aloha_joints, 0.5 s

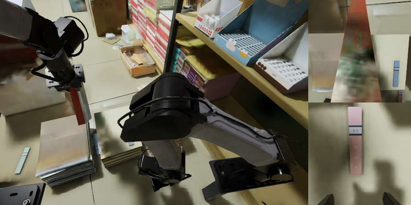R joints 75 155 39 29 7 60, 72 -109 84, 12 2 -99, 23 -97 1, 61. L joints -26 102 61 -34 -10 -37, 336 190 363, 29 6 -95, 20 -98 0, 23. Camera -81 -2 761, 63 -15 -76, -15 -99 8
[-0.454, 1.783, 1.056, -0.589, -0.172, -0.639, 0.25, 1.300, 2.697, 0.686, 0.506, 0.117, 1.055, 0.66]

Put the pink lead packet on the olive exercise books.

[-0.454, 1.783, 1.056, -0.589, -0.172, -0.639, 0.00, 1.294, 2.791, 0.749, 0.575, 0.150, 1.046, 0.67]
